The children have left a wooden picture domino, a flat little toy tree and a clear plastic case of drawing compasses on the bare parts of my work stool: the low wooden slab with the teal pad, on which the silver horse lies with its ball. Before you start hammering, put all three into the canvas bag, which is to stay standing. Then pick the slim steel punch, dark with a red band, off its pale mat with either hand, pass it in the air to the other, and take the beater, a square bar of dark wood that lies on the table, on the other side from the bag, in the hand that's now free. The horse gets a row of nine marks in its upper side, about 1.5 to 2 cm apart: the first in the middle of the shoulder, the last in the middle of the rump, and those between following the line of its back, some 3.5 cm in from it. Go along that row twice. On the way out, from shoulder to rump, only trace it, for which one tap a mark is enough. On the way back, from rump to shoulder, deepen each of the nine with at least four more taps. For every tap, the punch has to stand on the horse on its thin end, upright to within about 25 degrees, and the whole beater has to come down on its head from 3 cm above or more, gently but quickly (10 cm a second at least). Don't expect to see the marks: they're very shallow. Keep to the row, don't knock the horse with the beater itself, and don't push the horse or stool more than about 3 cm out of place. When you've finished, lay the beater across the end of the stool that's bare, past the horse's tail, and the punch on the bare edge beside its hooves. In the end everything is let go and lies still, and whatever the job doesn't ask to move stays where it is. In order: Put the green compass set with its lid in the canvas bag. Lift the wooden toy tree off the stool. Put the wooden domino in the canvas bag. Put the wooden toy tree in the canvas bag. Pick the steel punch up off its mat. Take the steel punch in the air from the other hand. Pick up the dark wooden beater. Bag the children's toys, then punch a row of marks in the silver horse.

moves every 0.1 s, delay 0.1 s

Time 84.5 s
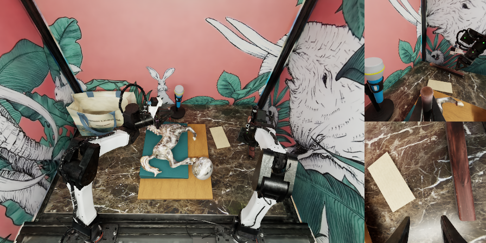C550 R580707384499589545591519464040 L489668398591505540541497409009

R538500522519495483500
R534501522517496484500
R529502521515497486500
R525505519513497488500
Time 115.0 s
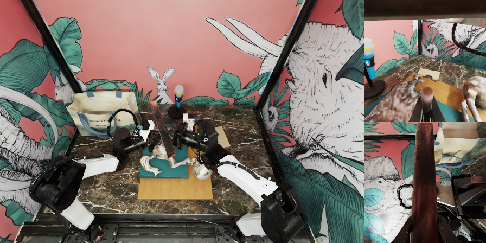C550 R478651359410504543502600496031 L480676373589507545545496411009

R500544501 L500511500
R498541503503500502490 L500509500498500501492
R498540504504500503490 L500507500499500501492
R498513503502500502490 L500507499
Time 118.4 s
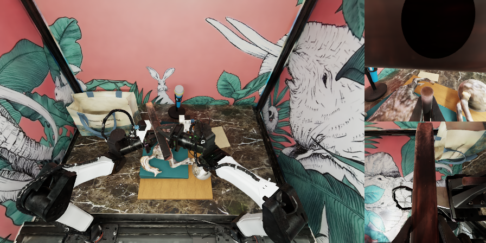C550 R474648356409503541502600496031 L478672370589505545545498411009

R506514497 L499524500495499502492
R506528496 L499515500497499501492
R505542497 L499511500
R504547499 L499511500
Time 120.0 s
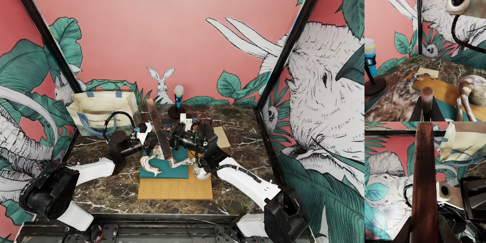C550 R475645355409499542499600500031 L478674369589507546546496411009

R499507483497499497490 L497495484
R500506487 L498514489
R503509495498501498490 L499523497497500501492
R503513500497501497490 L500524499495500502492
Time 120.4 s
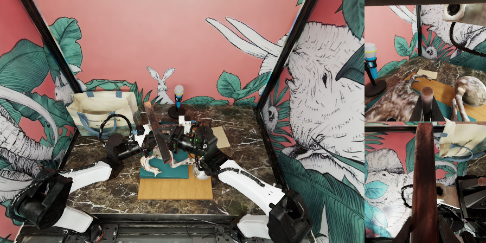C550 R474644351409499541499600499031 L477674365588506546547497412009

R502528499497501497490 L500513500497500502492
R502542498497500497490 L500509499497500501492
R502552498498500498490 L500509499497500501492
R501549500 L500509499497500501492
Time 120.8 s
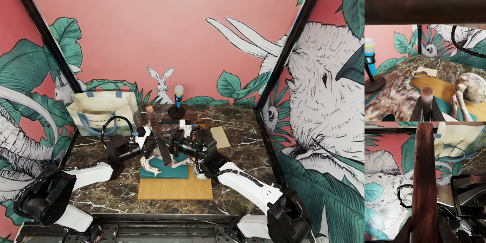C550 R474652351409503541502600496031 L477676365588507546547497412009

R499544502 L500507500
R499541502503500502490 L500505500498500501492
R500512501503500502490 L500505500
R501495501 L500505500
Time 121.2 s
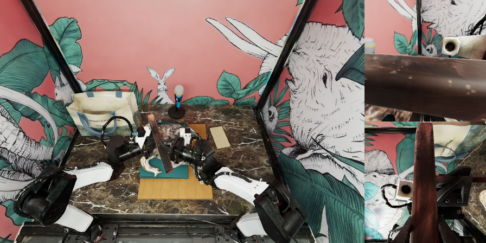C550 R474663351409500541500600498031 L477676365588506546547497412009

R501483501497500497490 L500505500
R501481501497500497490 L500505500
R501462500 L500490500500500500492
R501449500 L500475500502500499492
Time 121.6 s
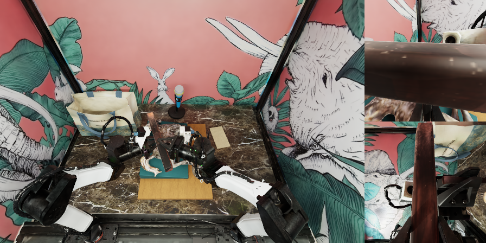C550 R474659351409502541501600497031 L477676365588506546547497412009

R501459500 L500476500
R502476498 L500476500503500498492
R502500498497500497490 L500478500504500498492
R500512500496500496490 L501479501505500498492
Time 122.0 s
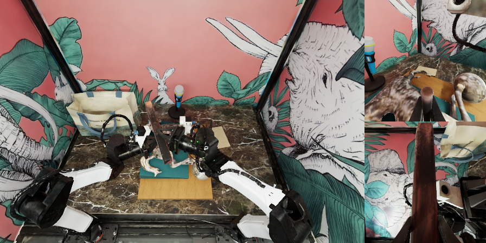C550 R474645351409499542499600500031 L477675365588509546547495412009

R500509501497500497490 L501477501505500497492
R500505501 L501476501506500497492
R500504500 L500478500506500497492
R500502500 L500485499504500498492
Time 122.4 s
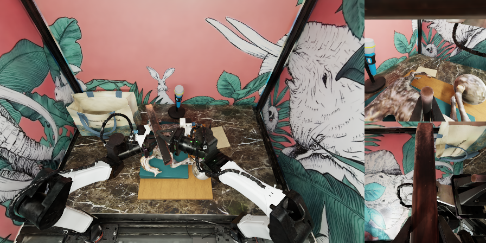C550 R474647351409503541501600497031 L477673365588508546547496412009

L500493500
L501498500
hold
hold
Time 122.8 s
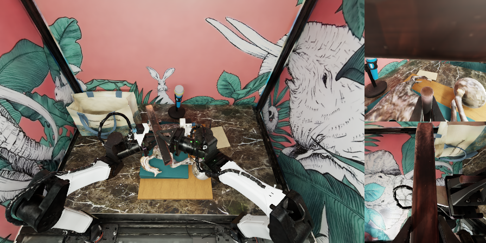C550 R474648351409503541502600496031 L477670365588505547547498412009

hold
L500498500
L500497500
L500506500
L500517500
L500526500497500501492
L499538499493500503492
R500514501 L499533498492500504492
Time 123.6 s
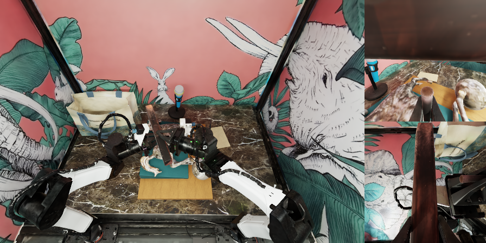C550 R474648351409503541502600496031 L477671366588504547547499412009

R500529500 L499524498494500503492
R500543501 L499516498496500502492
R499550502 L499516498496500502492
R499546502 L499514498497500502492
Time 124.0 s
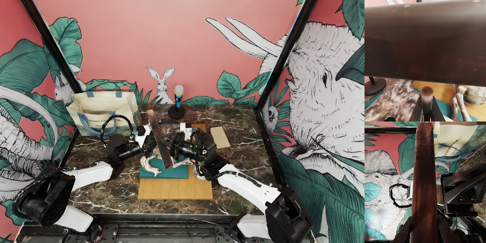C550 R475657350409505541503600495031 L477674366588506546547497412009

R500539501503500503490 L499513498
R501512501 L499507499
R500494501 L500505498
R501479501495500497490 L500505498
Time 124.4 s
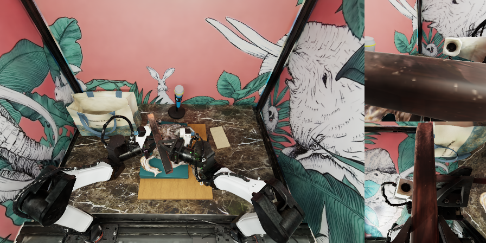C550 R474663351409499541499600501031 L477676366588508547547496412009

R501465501495500498490 L500505498
R501453500 L500505498
R502451499 L500505498
R502485499497500499490 L500506498
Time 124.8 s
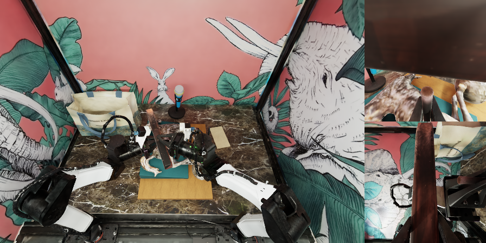C550 R474653351409500541500600500031 L477676366588508547547496412009

R502519499496500498490 L500505499
R501546499495500497490 L499505499
R500556500495500497490 L499505499
R499552501 L499505499
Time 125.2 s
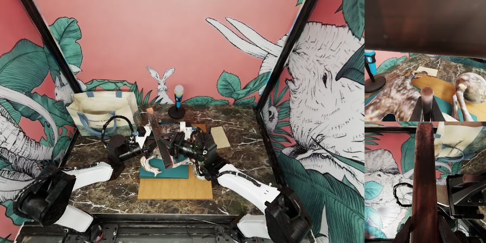C550 R475656350409502541502600498031 L477676366588507547547497412009

R500543502 L500505499
R500511501 L500505500
R501494501 L500505500
R501479501495500498490 L500505500
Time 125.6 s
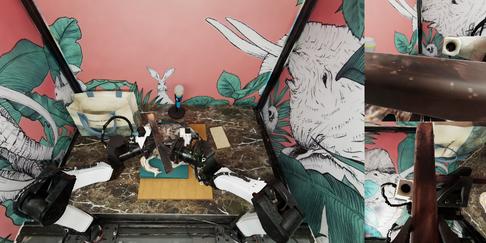C550 R474663351409500541500600501031 L477676365588507547547497412009

R501466501496500498490 L500505500
R501454500 L500505500
R502450499 L500505500
R502483499497500499490 L500505500
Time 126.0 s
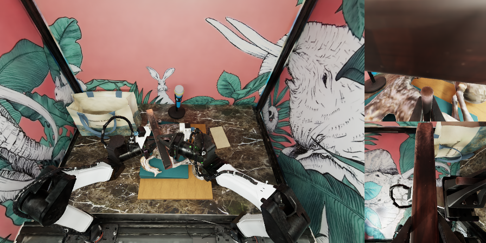C550 R474653351409501541501600500031 L477676365588507547547497412009

R502517499496500498490 L500505500
R501545499495500497490 L500505500
R500556500495500498490 L500505500
R499553502 L500504500
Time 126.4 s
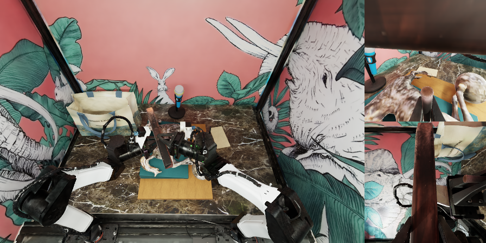C550 R475656350409503541502600498031 L477676365588507547547497412009

R500544502 L500504500
R500511501 L500504500
R501493500 L500504500
R501479501495500498490 L500504500
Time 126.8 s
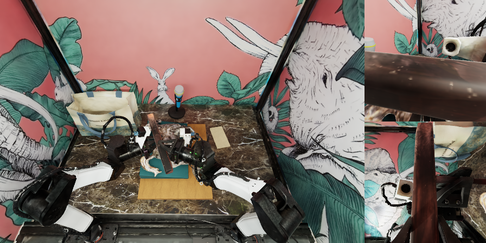C550 R474664351409499541499600501031 L477676365588507547547497412009

R501465501495500498490 L500504500
R501453500497500499490 L500504500
R502450499 L500504500
R502484499497500499490 L500504500
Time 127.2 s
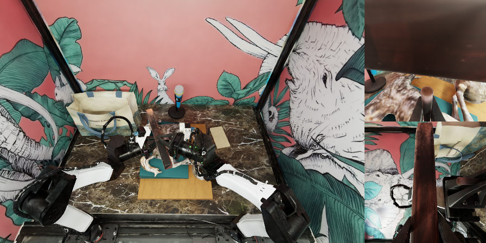C550 R474653351409500541500600500031 L477676365588507547547497412009

R502519499495500498490 L500504500
R501547499494500497490 L500504500
R500557500495500498490 L500503500
R499553502 L500503500
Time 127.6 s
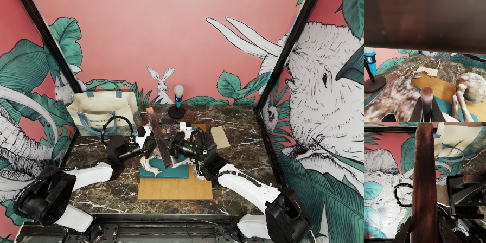C550 R475656350409503541502600498031 L477676365588507547547497412009

R499544502 L500503500
R500510501 L500503500
R501493501 L500502500
R501479500495500498490 L500502500
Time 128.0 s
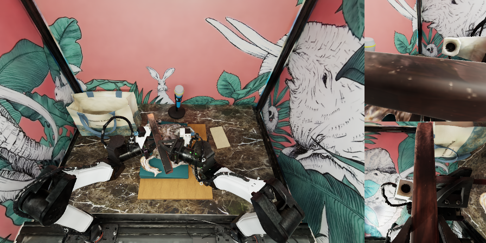C550 R474664351409499541499600501031 L477676365588507547547497412009

R501465500495500498490 L500502500
R501453500497500499490 L500502500
R501450499 L500502500
R502484499496500499490 L500502500
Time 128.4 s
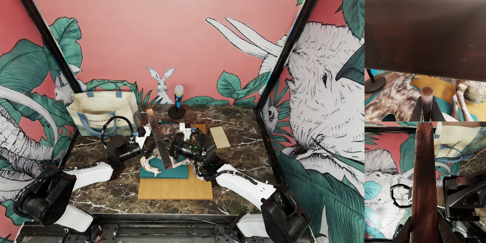C550 R474653351409500541500600500031 L477676365588507547547497412009

R502519499495500498490 L500502500
R501547499494500497490 L500502500
R500557500494500498490 L500502500
R499553502497500499490 L499502500
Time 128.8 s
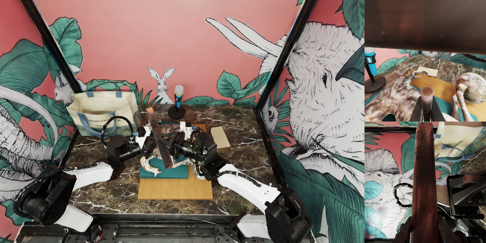C550 R475656350409503541502600498031 L477676365588507547547497412009

R500543502 L500502500
R500511501 L500502500
R501494500 L500502499
R501482501495500498490 L500502500
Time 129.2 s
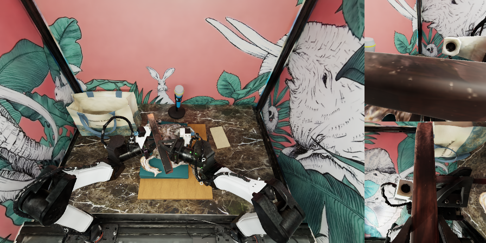C550 R474664351409500541500600501031 L477676366588507547547497412009

R501480501495500498490 L500502500
R501461500 L500487500502500499492
R501446500 L500472500503500498492
R501456499 L499473500504500498492
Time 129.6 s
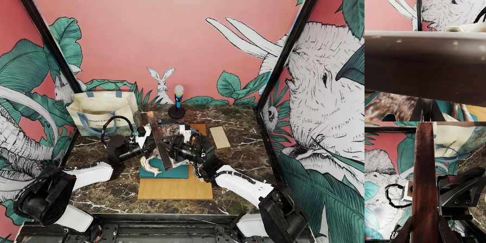C550 R474657351409502541502600498031 L477676366588508547547496412009

R502472498 L499473499505500497492
R502497497496500499490 L499474498507500496492
R500509500494500497490 L500473499508500496492
R500506500495500498490 L499473499508500495492
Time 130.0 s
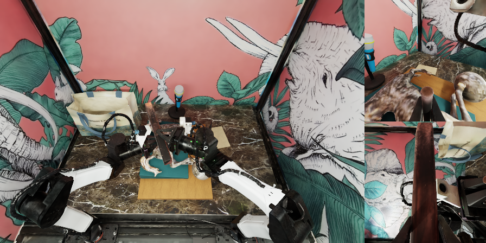C550 R474646351409500542500600500031 L477676366588511546547494412009

R500503500497500499490 L499473499508500495492
L499475499508500496492
R500498500 L500475499508500496492
R500497500 L500475500508500495492
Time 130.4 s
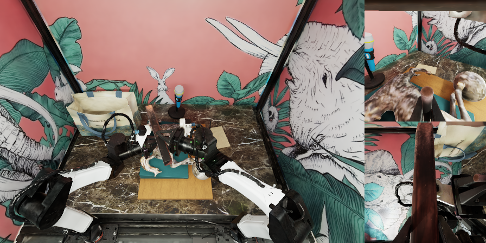C550 R474648351409504541503600497031 L477676365588512546547494412009

R500496500 L500475501508500495492
R500496500 L500477501508500496492
R500496500 L501480501508500496492
R500496500 L501483501506500496492
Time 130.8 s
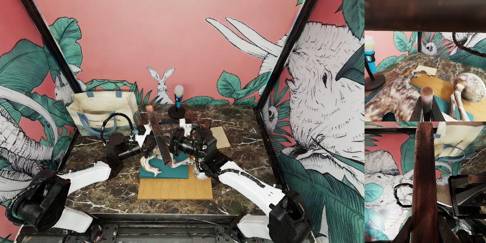C550 R474648351409504541502600496031 L477674365588510546547495412009

R500496500 L501488502505500497492
R500497500 L501493502
R500498500 L501497501
hold
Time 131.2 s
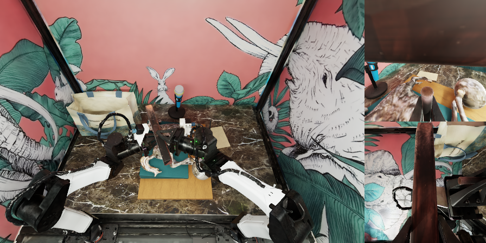C550 R474648351409503541502600496031 L477669365588504547547499412009

L500504501
L500504501
L500505501
L500504501
L500504500
L500504500
L500504500
L500504501
R502500508 L502503510
R504501517 L503502518
R503501516 L503511516
